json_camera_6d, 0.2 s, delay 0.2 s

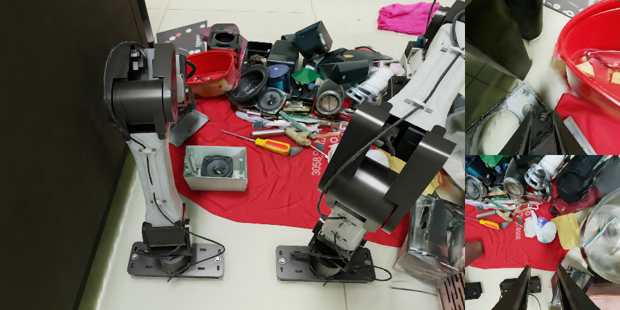R 330 -77 645, 6 31 95, 99 10 -10, 40. L -168 -144 956, -19 -4 98, 94 -30 17, 30. Camera 705, -2 -61 -80
{"right": {"position": [0.330, -0.077, 0.645], "rotation": [0.120, -0.946, 0.300, 0.991, 0.095, -0.095], "gripper": 0.040}, "left": {"position": [-0.168, -0.144, 0.956], "rotation": [-0.291, -0.952, -0.095, 0.938, -0.303, 0.167], "gripper": 0.030}}

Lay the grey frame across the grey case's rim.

{"right": {"position": [0.329, -0.077, 0.645], "rotation": [0.115, -0.947, 0.301, 0.992, 0.093, -0.089], "gripper": 0.040}, "left": {"position": [-0.168, -0.144, 0.956], "rotation": [-0.291, -0.952, -0.094, 0.938, -0.303, 0.168], "gripper": 0.026}}
